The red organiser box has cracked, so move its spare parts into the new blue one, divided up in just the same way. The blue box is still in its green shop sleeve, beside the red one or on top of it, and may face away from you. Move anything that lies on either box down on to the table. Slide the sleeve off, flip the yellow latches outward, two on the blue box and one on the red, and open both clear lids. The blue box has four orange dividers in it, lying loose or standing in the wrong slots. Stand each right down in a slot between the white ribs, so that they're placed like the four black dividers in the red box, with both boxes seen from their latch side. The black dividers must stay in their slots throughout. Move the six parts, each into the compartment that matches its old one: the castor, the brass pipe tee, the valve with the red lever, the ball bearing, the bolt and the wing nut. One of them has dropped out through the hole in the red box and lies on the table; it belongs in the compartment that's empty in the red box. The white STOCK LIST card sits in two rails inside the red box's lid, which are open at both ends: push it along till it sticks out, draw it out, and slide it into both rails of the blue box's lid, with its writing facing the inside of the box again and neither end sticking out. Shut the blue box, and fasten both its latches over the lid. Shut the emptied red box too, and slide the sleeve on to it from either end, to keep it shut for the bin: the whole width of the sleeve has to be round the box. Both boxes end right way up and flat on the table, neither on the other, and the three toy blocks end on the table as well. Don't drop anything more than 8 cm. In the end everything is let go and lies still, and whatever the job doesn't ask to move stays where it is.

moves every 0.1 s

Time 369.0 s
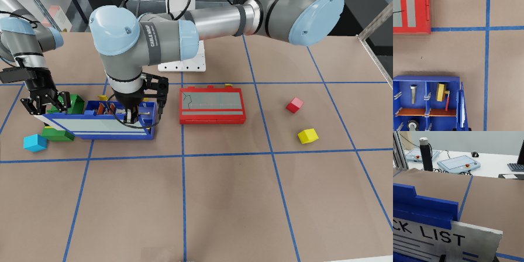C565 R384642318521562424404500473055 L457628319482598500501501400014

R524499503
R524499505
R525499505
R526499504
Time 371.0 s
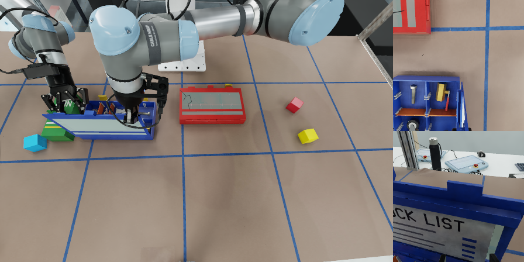C565 R398642323521562424404500473055 L457628319482598500501501400014

R499499506
R500499506
R500499505
R500498505
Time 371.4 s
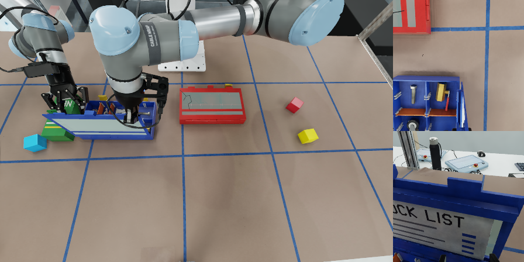C565 R398642324521562424404500473055 L457628319482598500501501400014

R500498504
R500498504
R500499504
R500499504
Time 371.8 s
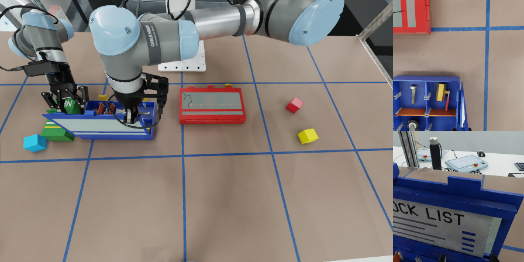C565 R397642325521562424404500473055 L457628319482598500501501400014

R500499504
R500499504
R500499504
R500499504
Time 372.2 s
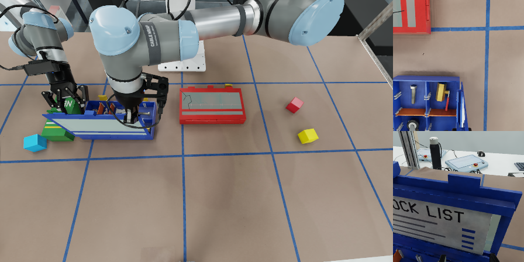C565 R397642326521562424404500473055 L457628319482598500501501400014

R500499503
R500498502
R501498502
R501498501
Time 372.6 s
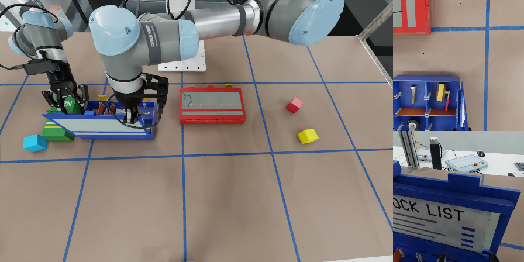C565 R397642327521562424404500473055 L457628319482598500501501400014

hold
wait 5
R501502502500499501500
R503506508501496506500
R506511517503491512500
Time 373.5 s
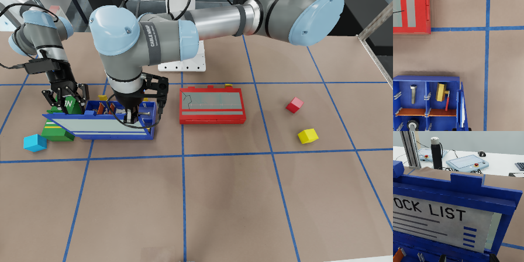C565 R398642327522562425404499471055 L457628319482598500501501400014

R509517528505485520500
R512523540507479527500
R513526551509473533500
R513529561511467538500
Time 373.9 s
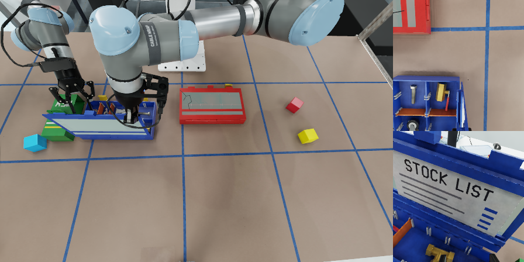C565 R400647336520570431412482456055 L457628319482598500501501400014

R511529569513462541500
R508528575514458543500
R505525578515456542500
R501521579515455540500
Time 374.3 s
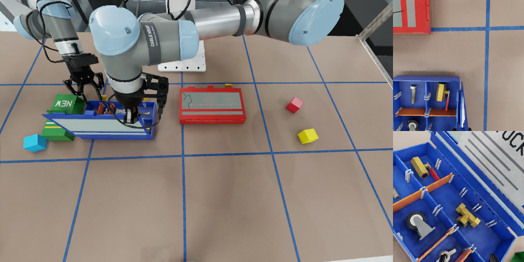C565 R403654353514583445441462429055 L457628319482598500501501400014

R497516577515456537500
R494512571515458533500
R493508563514462529500
R492505552512469523500
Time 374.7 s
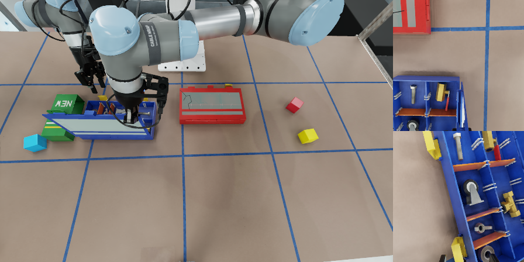C565 R402657370505591459481461410055 L457628319482598500501501400014

R493503539509477517500
R495501525506485511500
R497501515504491506500
R498500508502495503500
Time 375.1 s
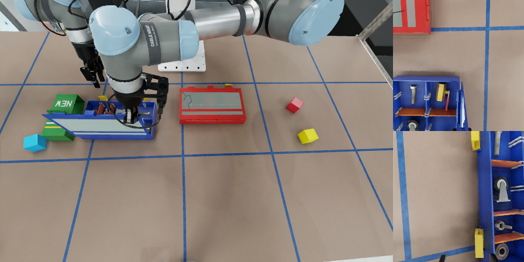C565 R401657377501594465499465406055 L457628319482598500501501400014

R499500504501498502500
R499500502
hold
hold
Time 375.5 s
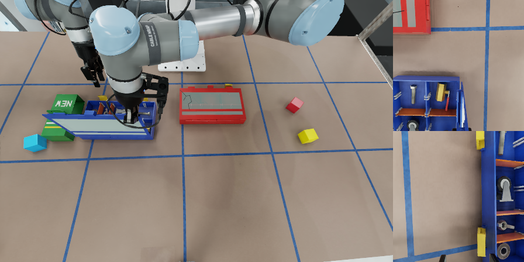C565 R400657378500594466501466406055 L457628319482598500501501400014

hold
hold
hold
L500500500500500500529
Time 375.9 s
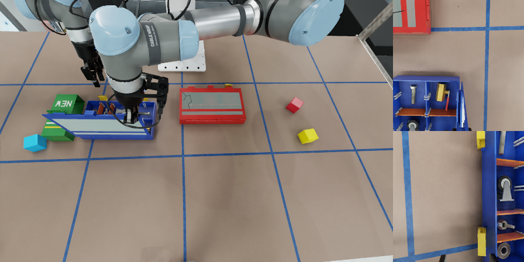C565 R400657378500594466501466406055 L457628319482598500501501400014

L500499500500500500529
L500499500500500500529
L500499500500500500529
L500499506499500499524
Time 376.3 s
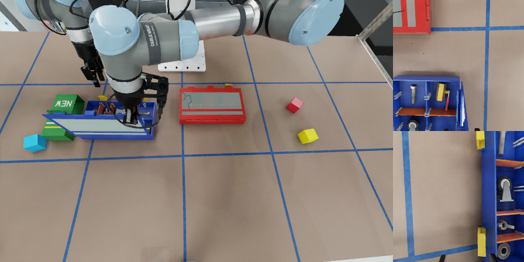C565 R401657378500594466501466406055 L457627319482598500501501400039

L500499512498500499507
L500499518497500498500
L501501522497501498500
L502503523495500497500
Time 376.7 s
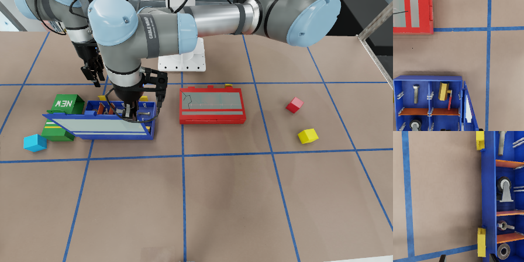C565 R401657378500594466501466406055 L457626322483599498501498400042

L501503524494500497500
L501504525492500496500
L501504525492500496500
L501505525491500496495
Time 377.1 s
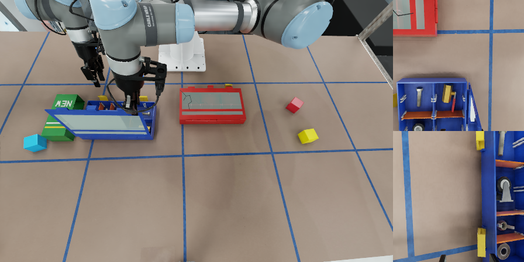C565 R401657378500594466501466406055 L457627328486599492501492400042

L501506525491500495495
L501507525490499495495
L501507523491499496490
L501508522491499496493
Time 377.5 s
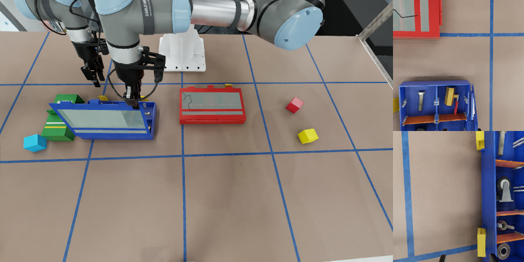C565 R401657378500594466501466406055 L456627333490598484501484401037

L501509522491499496495
L501510522490499495495
L501511521491499495500
L501512521491499495495
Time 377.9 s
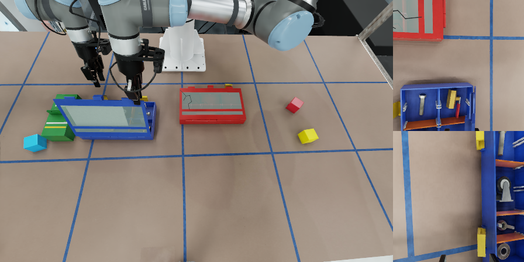C565 R401657378500594466501466406055 L456629338493597476501476403032

L501513521491499496495
L501514521490499496495
L502514519491499496490
L502515519493499496494
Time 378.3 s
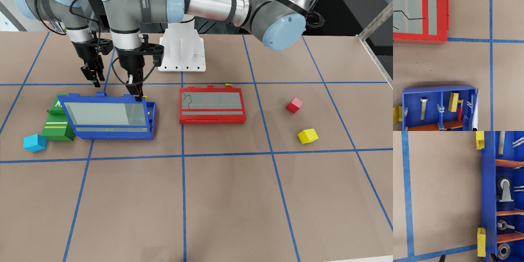C565 R401657378500594466501466406055 L456632342496595469501469405028

L502516519495499496500
L501517520497499496500
L501517518499499497500
L501518518
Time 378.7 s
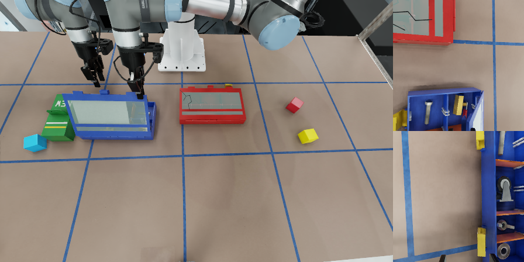C565 R401657378500594466501466406055 L456635347499594466501466406024

L501519517
L502520517
L502521517
L501522516
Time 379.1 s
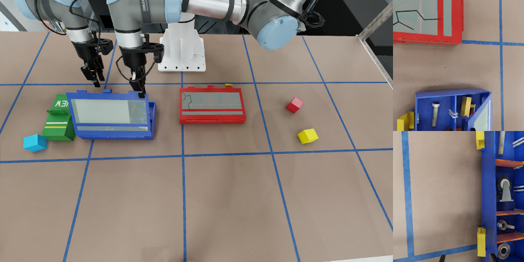C565 R401657378500594466501466406055 L456639351500594466501466406024

L501523516
L501524515
L502523515
L502524511
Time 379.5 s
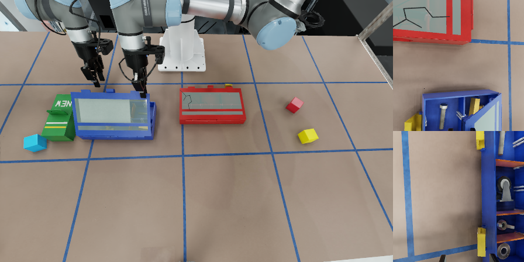C565 R401657378500594466501466406055 L456643354500594466501466406024

L502526508
L502526505
L501527504500500499510
L501527505500500499510
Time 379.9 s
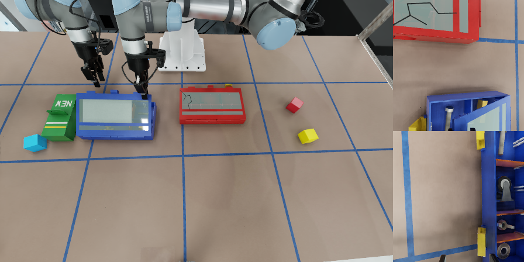C565 R401657378500594466501466406055 L456649355500594466501466406024

L502527505500500499510
L502526506500500500510
L502527506500500500510
L502527505500500500506
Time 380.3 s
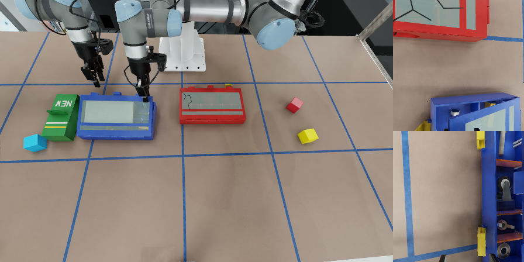C565 R401657378500594466501466406055 L456654357500594466501466406034

L502527504500500500506
L502526503500500499506
L502522503
L502520502
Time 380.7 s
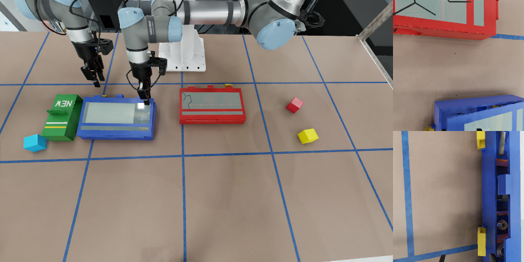C565 R401657378500594466501466406055 L456659357500594466501466406039

L502519501
L502516501
L502512503
L502507505
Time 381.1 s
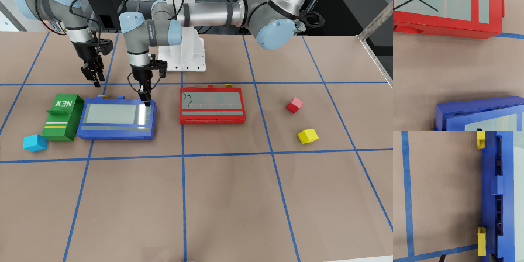C565 R401657378500594466501466406055 L456662357500594466500466406040

L502504507
L502502509
L502495509
L502489508
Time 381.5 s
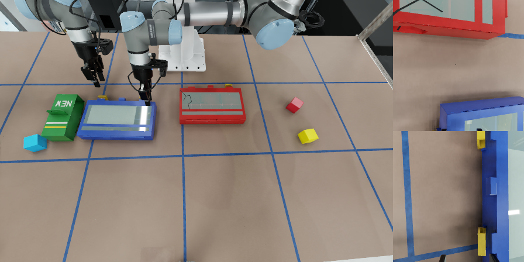C565 R401657378500594466501466406055 L456662359500594466500466406040

L502484507
L502483505
L502487504
L501492503
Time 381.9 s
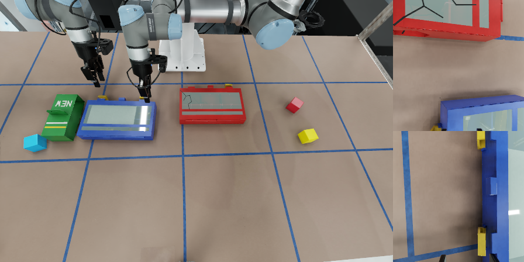C565 R401657378500594466501466406055 L456658360500594466500466406040

L501497502
L501499502
hold
hold
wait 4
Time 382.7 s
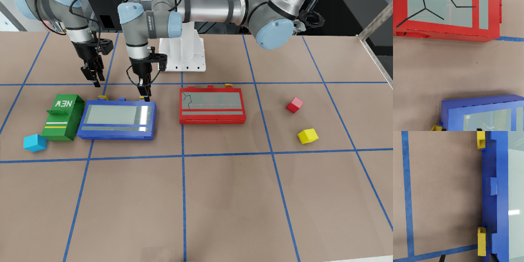C565 R401657378500594466501466406055 L457657361501594466500466406040

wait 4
L506498496500501500500
L522490489499506498500
L546479479499512495500
L574465469498519492500
L597452465498525489500
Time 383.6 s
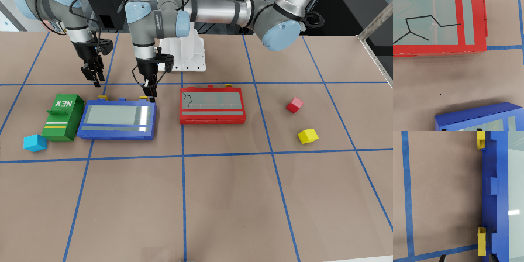C565 R401657378500594466501466406055 L466654357501594465491465407040

L613442465497529487500
L591452474498523490500
L591450478498523490500
L582454484498520491500
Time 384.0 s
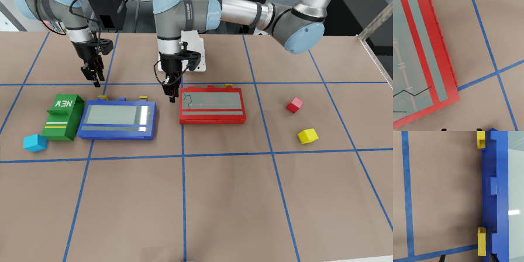C565 R401657378500594466501466406055 L490642350502593463469465412040

L568460488498517492500
L549471492499512494500
L530481495499507497500
L516490497500504498500
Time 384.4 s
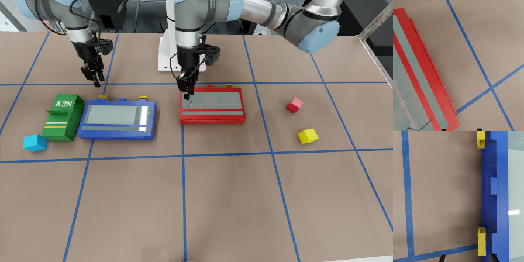C565 R401657378500594466501466406055 L503634348503592462457466416040

L508494498
L504497499
L502498499
hold
